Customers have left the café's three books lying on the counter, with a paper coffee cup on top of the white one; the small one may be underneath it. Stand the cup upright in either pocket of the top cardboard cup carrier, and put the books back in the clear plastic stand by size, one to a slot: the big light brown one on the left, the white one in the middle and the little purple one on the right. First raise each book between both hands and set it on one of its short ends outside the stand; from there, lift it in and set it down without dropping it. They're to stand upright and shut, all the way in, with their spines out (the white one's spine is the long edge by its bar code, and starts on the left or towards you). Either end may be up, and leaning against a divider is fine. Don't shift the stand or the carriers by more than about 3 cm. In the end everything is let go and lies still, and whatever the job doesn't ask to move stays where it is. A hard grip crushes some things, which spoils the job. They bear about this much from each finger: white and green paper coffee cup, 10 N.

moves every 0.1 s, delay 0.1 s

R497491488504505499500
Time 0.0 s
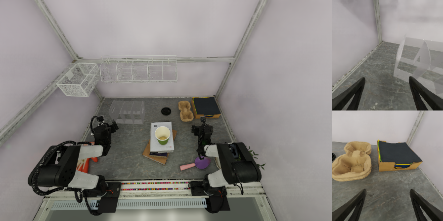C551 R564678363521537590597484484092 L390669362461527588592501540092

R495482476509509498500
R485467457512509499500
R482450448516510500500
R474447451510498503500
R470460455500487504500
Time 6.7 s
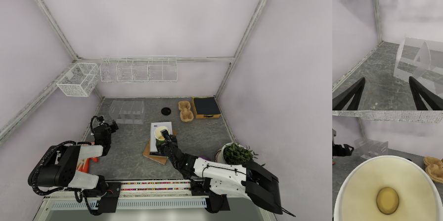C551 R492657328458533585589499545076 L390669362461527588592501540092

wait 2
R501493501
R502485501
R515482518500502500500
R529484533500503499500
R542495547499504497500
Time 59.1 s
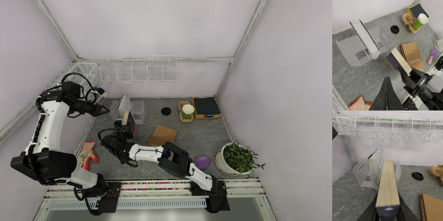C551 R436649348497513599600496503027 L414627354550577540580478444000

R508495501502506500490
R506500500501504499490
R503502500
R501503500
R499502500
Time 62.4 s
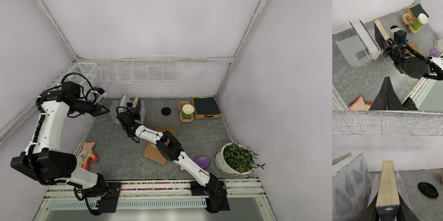C551 R441657389507512599600500493027 L414627354550577540580478444000

R496505502500496501490
R496505501500497501490
R496505501
R497505501
R498505500
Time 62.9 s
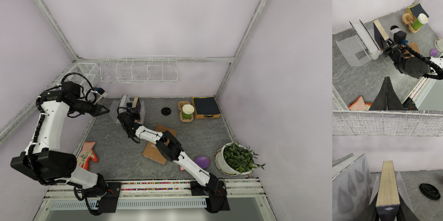C551 R440657389506510599600500494027 L414627354550577540580478444000

R498505500
R498505500
R499503500499499500514
R500500500
R500499500499499500516
R504497500
R505491493499502498500
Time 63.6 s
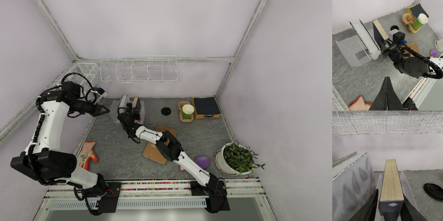C551 R438658389501511599600503499042 L414627354550577540580478444000

R506488485499503497500
R506479472500503497500
R506462462502504498500
R509456447501504499500
R512450439501505502500
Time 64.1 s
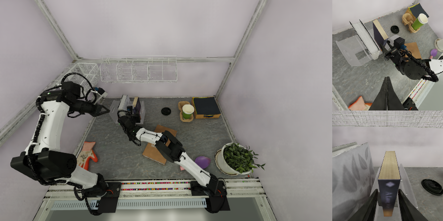C551 R439662382499515599600499501043 L414627354550577540580478444000

R539460448495506506500
R564474462489507508500
R583491472483507507495 L508509494498500500500
R589502480481506508495 L515519487497500500500
R587510480479504508492 L528534477494500500500
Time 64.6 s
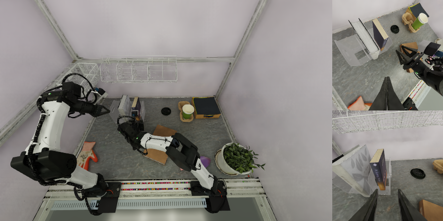C551 R454655363497527596600509501040 L415629353550578538580476444000

R583515477478502507492 L536539471494499501500
R579515475477500507492 L539541470495499501500
R577514474478499507492 L538542473495497501500
R577515473478499507492 L536543477495496501500
R577517472477498506492 L536545478495495501500
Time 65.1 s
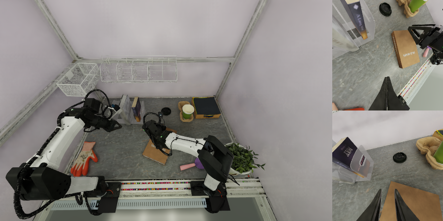C551 R486662355492552585597523494026 L431648337551582524577468445000

R575519471477497506492 L537545479495495500500
R574521471476496505492 L537545479495494500500
R571525470476495505492 L536543483497494500500
R567529469476493504493 L534542486498494499500
R540539475481492501494 L529539495501494499500
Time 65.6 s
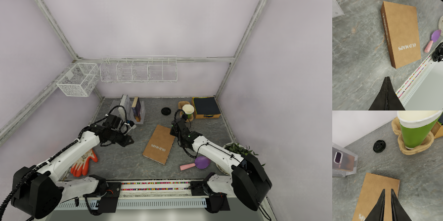C551 R518668348484571568592536483011 L447670322550586512577462449000

R513547481486490499495 L525536501503494498500
R496536487492490497495 L516521509504494498500
R496518495497493496500 L509510512504495499500
R499499502502495496500 L505500514505496499500
R500493504504496496500 L502499510504497499500
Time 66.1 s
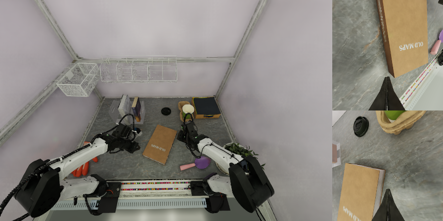C551 R524682342478581554591538480000 L454681319550586513579461452000

R502495502503497495500 L501500506
R503496501502497494500 L501501504
R504496501502498495500 L500501502
R504497501502499496500
R503497501501500497500
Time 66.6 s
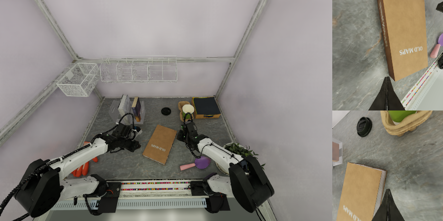C551 R524682343477580555592537484000 L455681321550585517580462453000

R502497501
R501497500
R501497500
hold
hold
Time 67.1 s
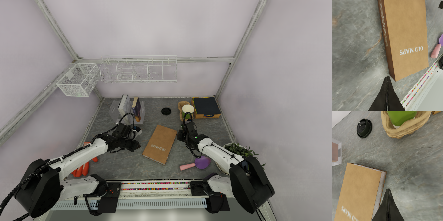C551 R525681343479580556593535485000 L455681321550585517580462453000

hold
hold
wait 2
R492509505501500501500 L505509501501500500500
R485518510503500502500 L510517502502499499500
R483526510502501501500 L511523500
